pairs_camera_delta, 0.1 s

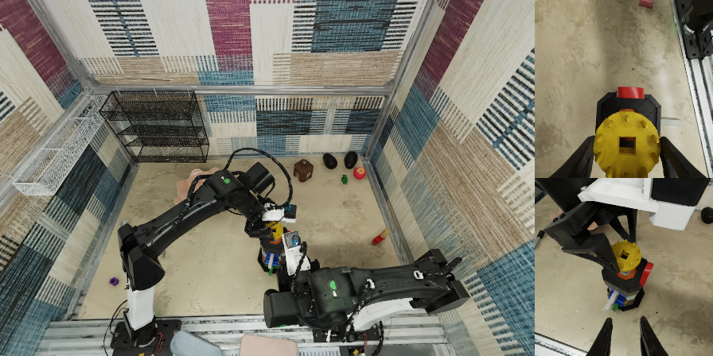R 54 211 649, -24 -24 94, 96 -21 19, 25. L 15 154 751, 50 60 62, -16 77 -61, 57. Camera 893, -1 -64 -77

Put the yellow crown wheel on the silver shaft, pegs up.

R: position x=+0 y=+0 z=+0 grip=+1 | L: position x=+2 y=+2 z=-2 rotation rx=-0.7 ry=+1.0 rz=+0.4 grip=-11
